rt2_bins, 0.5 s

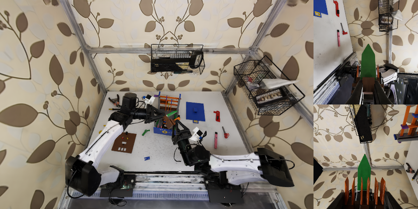R 214 -23 307, 95 28 15, 9 19 -98, 51. L 256 49 328, 7 -97 -22, -12 -22 97, 16. Camera -127 70 889, 63 1 -78, 1 -100 -1

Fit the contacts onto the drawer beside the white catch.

0 128 122 132 129 130 119 77 130 128 127 130 127 132 255
